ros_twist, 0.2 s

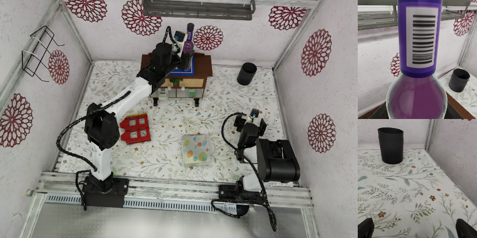R 349 -365 86, 90 -36 -26, -34 -93 11, 93. L 532 -27 326, 83 -53 -17, -54 -84 0, 53. Camera -122 -21 935, 46 1 -89, 5 -100 1

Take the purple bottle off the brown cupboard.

right_twist: {linear: {x: 0.000, y: 0.000, z: 0.000}, angular: {x: 0.00, y: 0.00, z: 0.00}}
right_gripper: {position: 0.093}
left_twist: {linear: {x: -0.002, y: 0.000, z: -0.006}, angular: {x: 0.02, y: 0.01, z: 0.02}}
left_gripper: {position: 0.040}
